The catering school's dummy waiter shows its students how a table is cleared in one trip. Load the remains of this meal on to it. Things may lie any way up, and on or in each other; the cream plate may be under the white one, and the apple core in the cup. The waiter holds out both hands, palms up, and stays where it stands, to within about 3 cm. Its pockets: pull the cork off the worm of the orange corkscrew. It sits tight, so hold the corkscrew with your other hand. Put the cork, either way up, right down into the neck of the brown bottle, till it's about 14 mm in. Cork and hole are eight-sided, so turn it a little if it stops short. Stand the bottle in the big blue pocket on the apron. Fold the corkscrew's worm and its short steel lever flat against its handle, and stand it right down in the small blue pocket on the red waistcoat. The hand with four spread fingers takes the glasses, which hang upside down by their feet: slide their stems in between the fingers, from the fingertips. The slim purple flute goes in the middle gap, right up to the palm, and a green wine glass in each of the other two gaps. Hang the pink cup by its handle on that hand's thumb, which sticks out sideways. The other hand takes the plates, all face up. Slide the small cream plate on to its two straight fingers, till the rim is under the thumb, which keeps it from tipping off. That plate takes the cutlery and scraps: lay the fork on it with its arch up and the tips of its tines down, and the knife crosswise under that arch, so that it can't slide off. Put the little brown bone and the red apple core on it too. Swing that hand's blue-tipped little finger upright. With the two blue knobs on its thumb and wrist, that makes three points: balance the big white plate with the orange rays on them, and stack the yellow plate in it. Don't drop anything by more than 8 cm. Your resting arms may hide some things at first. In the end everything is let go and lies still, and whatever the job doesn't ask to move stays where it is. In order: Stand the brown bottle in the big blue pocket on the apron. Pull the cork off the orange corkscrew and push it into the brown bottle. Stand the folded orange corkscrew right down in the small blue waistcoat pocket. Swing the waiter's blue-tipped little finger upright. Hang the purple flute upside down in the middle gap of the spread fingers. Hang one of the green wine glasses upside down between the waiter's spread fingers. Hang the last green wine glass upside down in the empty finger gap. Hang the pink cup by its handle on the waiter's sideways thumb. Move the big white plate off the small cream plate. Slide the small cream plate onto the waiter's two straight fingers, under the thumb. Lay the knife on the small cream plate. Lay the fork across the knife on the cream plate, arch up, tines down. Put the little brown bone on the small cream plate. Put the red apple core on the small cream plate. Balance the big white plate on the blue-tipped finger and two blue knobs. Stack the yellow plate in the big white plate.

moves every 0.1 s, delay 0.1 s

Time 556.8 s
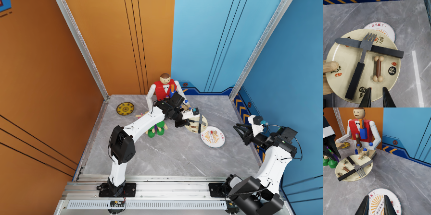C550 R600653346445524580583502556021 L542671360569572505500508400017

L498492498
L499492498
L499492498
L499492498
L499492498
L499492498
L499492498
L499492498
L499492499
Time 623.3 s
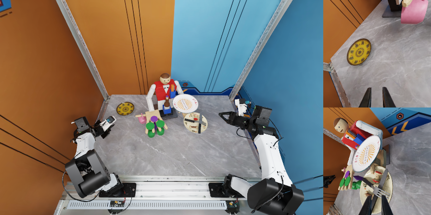C550 R586653363441538572572564525014 L422686370540554574560545434017

R513515475511492486500 L483532536504502530500
R512514475511492487500 L484530539505502530500
R512513476511492487500 L485529541505502530500
R511513476511492487500 L488526543505502530500
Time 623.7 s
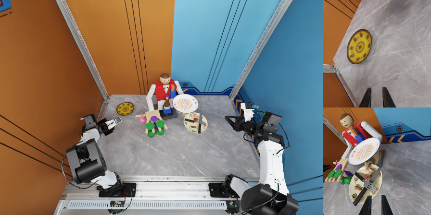C550 R592652357444533576580544541014 L420697380529562572544559432017

R510514476510492488500 L490521546506502530500
R504515481505494493500 L489507537507501524500
R502515483504494495500 L491502536508500522500
R501515483503495496500 L493501534507500521500
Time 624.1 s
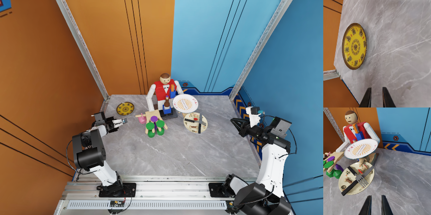C550 R597650353446528579584521550014 L420706389519567572526567430017

R504514483503496496500 L498504535506501520500
R501515487499497499500 L498503526505501515500
R498514488498497501500 L497500522505500513500
R498513489498497502500 L497498520505499512500
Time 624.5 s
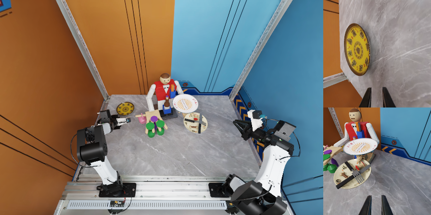C550 R600650350446526580584507554014 L422709396511567573513572432017

R500512489497498503500 L499499521504500511500
R499512490496499504500 L501500519504500510500
R498512491496499505500 L500500517503500509500
R499511492496499505500 L499499516503500508500
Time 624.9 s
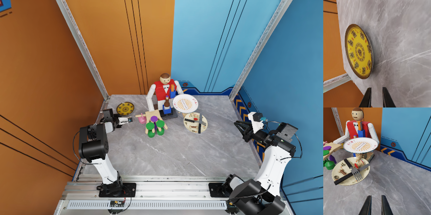C550 R601650348446524581583499556014 L423710400507567574506574433017

R499511491495499505500 L500499517503500508500
R498512491495499506500 L500499516504500508500
R498511492494499507500 L500499514503500507500
R498511494493500508500 L499498511503499505500
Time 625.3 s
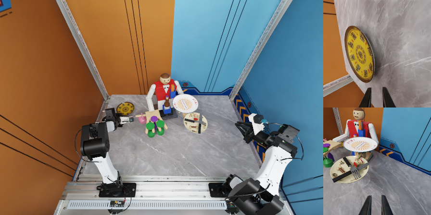C550 R601650347447523581582493556014 L424711402505567574501574433017

R497511495492500509500 L497496510503499504500
R497510496492500509500 L497496509503499503500
R497510496491500509500 L498496509503499503500
R497511496491500509500 L498496509503499503500
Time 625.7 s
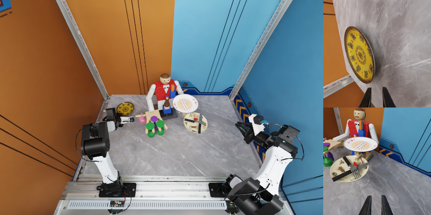C550 R601650347447523581582491556014 L424711403504567574500574433017

R497510496491500509500 L498497508503499503500
R498510496491500509500 L498497508503499503500
R498510497491500510500 L498497508503499503500
R498509497491501510500 L498497508503499502500
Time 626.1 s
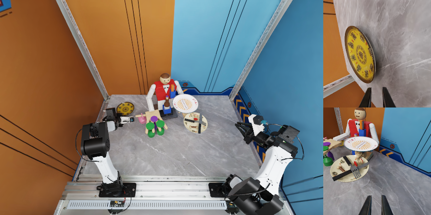C550 R601650347446523581582491557014 L423711403503567574500574433017

R498508496492501509500 L499497508502499502500
R498508496492501509500 L499498507502499502500
R497508496492501509500 L499498507502499502500
R497508496492501509500 L499498507502499502500
R497508496492501509500 L499498507502499502500
R498509496491501509500 L499498507502499502500
